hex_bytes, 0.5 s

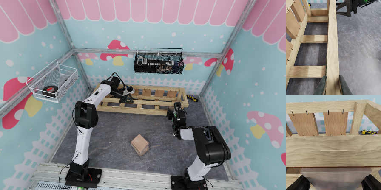R 250 707 535, 7 28 96, 100 1 -7, 77. L -71 649 572, 84 54 -6, -8 1 -100, 19. Camera 824, 1 72 70, 100 -1 0

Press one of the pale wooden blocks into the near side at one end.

8087F67FE8008008009D28108118037EA81A816FFF
